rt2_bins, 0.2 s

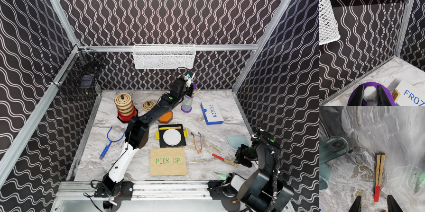R 139 -372 67, 12 13 -98, -88 47 -4, 32. L 547 -147 264, 76 -62 -17, -63 -77 0, 18. Camera -124 53 879, 62 1 -78, 0 -100 -1

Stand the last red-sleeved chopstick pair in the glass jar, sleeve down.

0 128 128 128 128 128 128 162 128 128 128 128 128 128 217
